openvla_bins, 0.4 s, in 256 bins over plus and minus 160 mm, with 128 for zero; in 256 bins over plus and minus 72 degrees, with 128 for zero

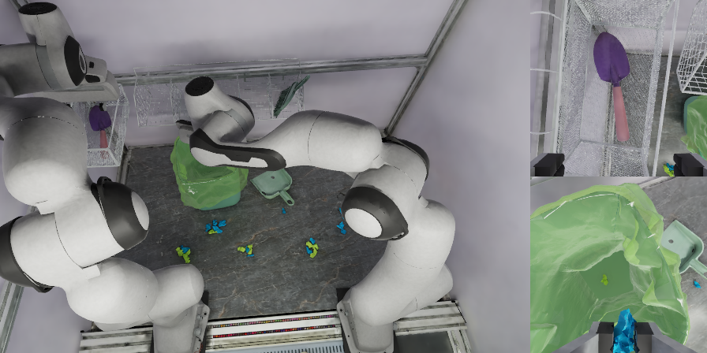R -154 -78 992, 0 48 88, 97 23 -12, 14. L -500 -192 885, -13 54 83, 97 -9 21, 75. Camera 1146, 0 -48 -88

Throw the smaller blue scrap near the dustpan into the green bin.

127 129 132 128 128 128 169 128 128 128 128 128 128 255
